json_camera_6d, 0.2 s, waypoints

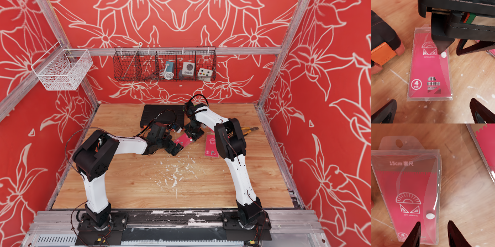R 38 85 1015, -8 61 79, 67 62 -41, 36. L -54 106 976, 56 6 83, 68 54 -50, 93. Camera 848, 0 -67 -74
{"right": {"position": [0.038, 0.085, 1.015], "rotation": [0.734, -0.498, 0.462, 0.674, 0.617, -0.407], "gripper": 0.036}, "left": {"position": [-0.054, 0.106, 0.976], "rotation": [0.480, -0.839, -0.258, 0.679, 0.541, -0.497], "gripper": 0.093}}

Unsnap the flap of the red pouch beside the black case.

{"right": {"position": [0.036, 0.095, 1.030], "rotation": [0.730, -0.512, 0.454, 0.678, 0.631, -0.378], "gripper": 0.036}, "left": {"position": [-0.054, 0.105, 0.975], "rotation": [0.481, -0.837, -0.260, 0.680, 0.544, -0.492], "gripper": 0.093}}
